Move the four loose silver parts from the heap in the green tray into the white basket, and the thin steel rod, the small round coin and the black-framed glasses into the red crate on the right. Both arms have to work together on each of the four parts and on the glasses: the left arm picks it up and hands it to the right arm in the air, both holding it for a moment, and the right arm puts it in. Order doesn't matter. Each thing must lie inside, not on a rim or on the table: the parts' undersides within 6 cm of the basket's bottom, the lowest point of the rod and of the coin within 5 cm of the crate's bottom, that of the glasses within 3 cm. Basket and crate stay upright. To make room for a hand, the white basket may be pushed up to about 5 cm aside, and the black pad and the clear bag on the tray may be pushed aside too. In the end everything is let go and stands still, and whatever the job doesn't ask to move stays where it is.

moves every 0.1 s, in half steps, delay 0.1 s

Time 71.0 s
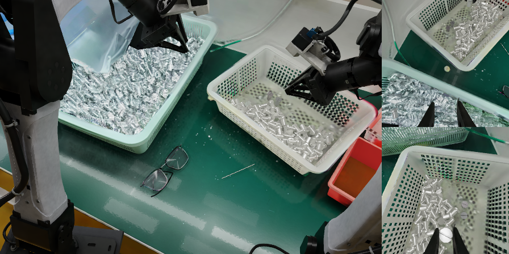C554 R557626369442573537559507580015 L498609386558581503499505400025

R540558523502502489500 L468540565503474532500
R530560516503500493500 L464546566504470536500
R523564511 L464550576505468538500
R515564501 L465556580508466541500
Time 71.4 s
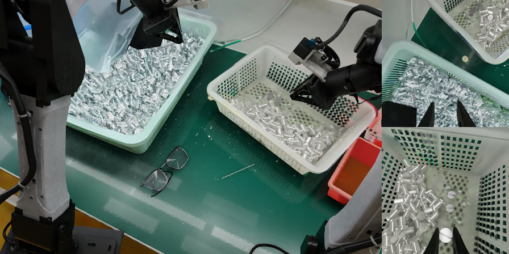C554 R562635373446575538561503579015 L495612397545588514511511401025

R508556492 L468560573505468540500
R506538492 L470552556504472534500
R507520494 L473544550505476530500
R505512497 L475538543504478526500
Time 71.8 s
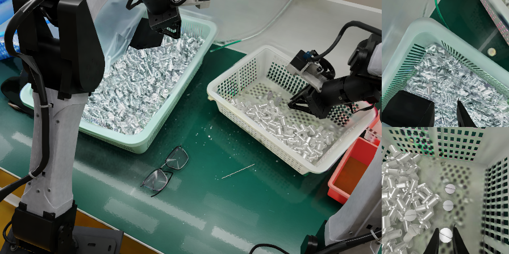C554 R563643373447576537561504579015 L492617407529593523521517404025

R505508497 L478538538504480524500
R505508497 L481540533503484522500
R505508497 L482538527503486520500
R505508497 L484532520500488516500
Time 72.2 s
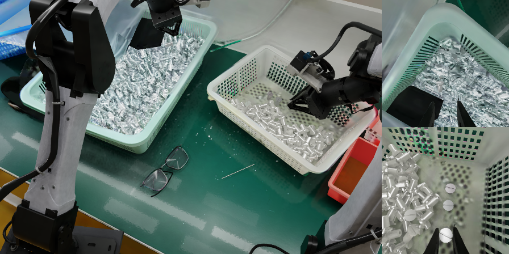C554 R563643373447576537561504579015 L490619412519594528527522406025

R505508497500498500514 L486530518499490515500
R503504497500498500512 L487532522501490514500
R500502500502500500506 L487534522501490514500
L488536517499490515500
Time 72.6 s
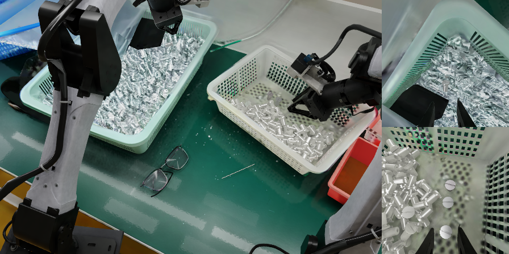C554 R564645373447576537561504580027 L489620415514594530530525408025

L489532513499492513500
R500496500 L490530511498494511500
R500496500 L491526506498496509500
R500494502 L491526506498496509500
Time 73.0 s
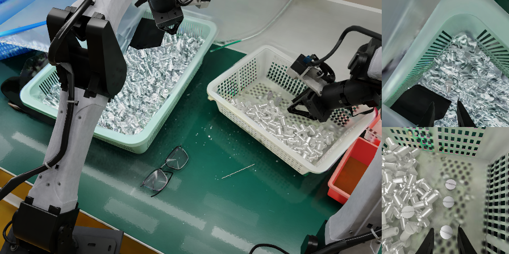C554 R564645372447576537560503580027 L489621416511595530531526409025

R500494502 L491528504497496507500
R500494502 L491528504497496507500
R500496502 L492528502496498507500
R500496502 L494520499497498505500
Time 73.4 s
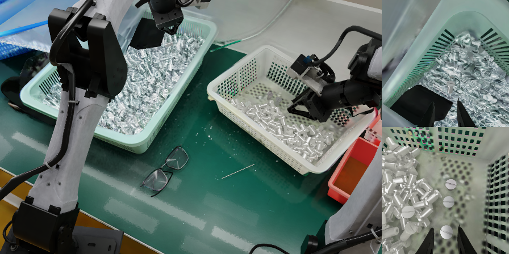C554 R564645372447576537560503580027 L488622417509595531532526409025

R500496502 L498514500
R500496500
R500496502 L500490498
R500496500 L502486500
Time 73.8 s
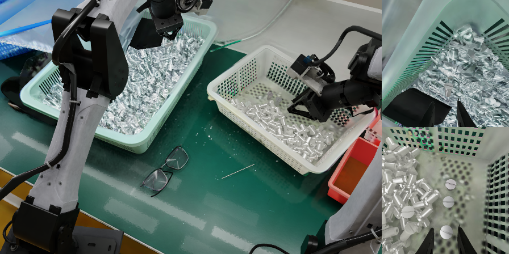C554 R564645372447576537560503580027 L488626417507596529532525409025

R500496500 L500486500
R500496500 L500488500
R500496500 L500488500
R500496502 L500484498
R500496502 L500480500
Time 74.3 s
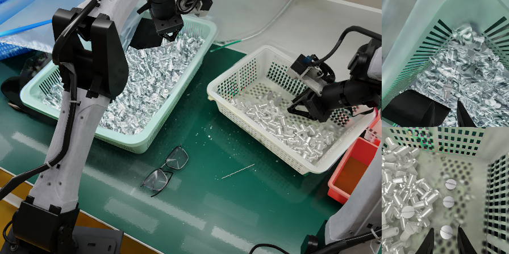C554 R564645372447576537561504579027 L488627417507596528532525408025

R500496502 L500482500
R500496502 L500490500
hold
hold
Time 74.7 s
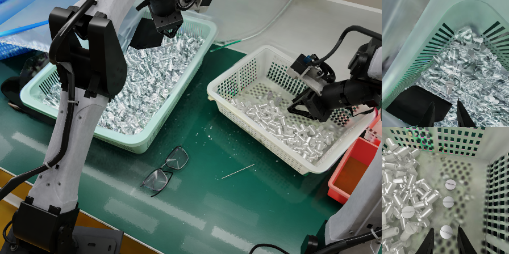C554 R564645372447576538561503579027 L488624417507595530532526409025

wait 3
L503514503498504500500
L506524507498508500500
L507532511496510499500
L507542511496512499500
L506544509494510499500
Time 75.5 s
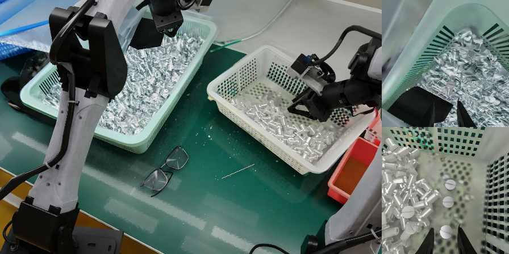C554 R564645372447576538561503579027 L488624418509595531531527409025

L503548503492506502500
L500554500490504502500
L498564500488504503500
L497560497489504505500
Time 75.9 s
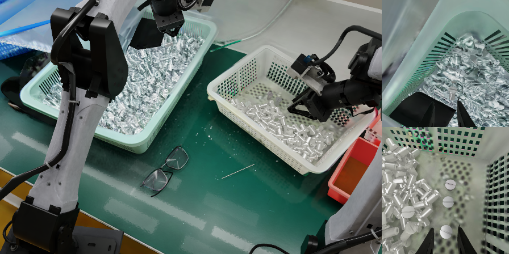C554 R564645372447576538561503579027 L489625419510594531529527408025

L498556499490504502500
L496556499490504502500
L496550499490502502500
L498536499492502502500
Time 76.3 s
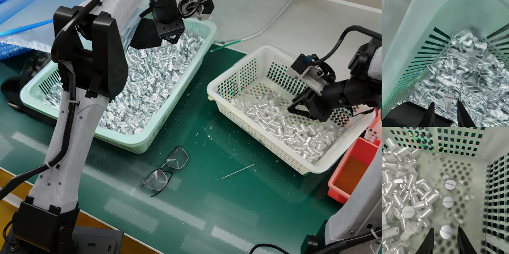C554 R564645372447576538561503579027 L489630418509595529528525407025

L498540500492502502500
L498546500492502502500
L498552500492502502500
L498552499490502502500
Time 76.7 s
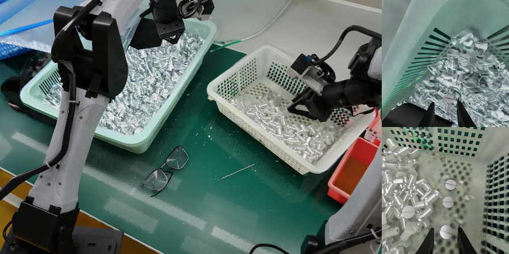C554 R564645372447576538561503579027 L489631419510595529528526408025

L495544497491502504500
L498536499492502502500
L496536499492502502500
L496536499492502502500
L496536499492502502500
L498536499492502502500
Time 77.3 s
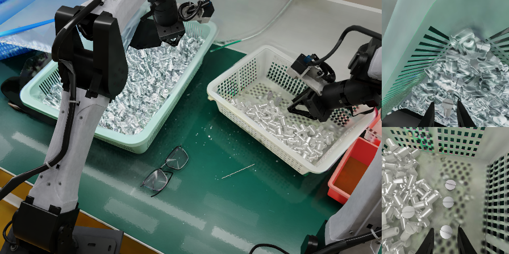C554 R564645372447576538561503579027 L489633419509596528528525407025

L500524498
L500516500
L500516500
L500516500
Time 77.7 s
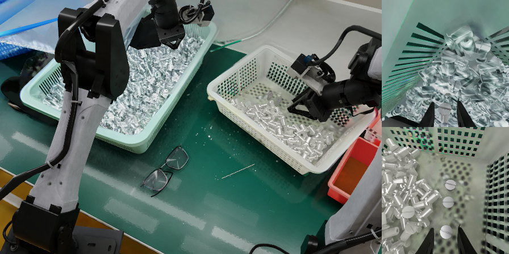C554 R564645372447576538561503579027 L489635418509596526527523407025

L500516500
L500516500
L500516500
L500514500
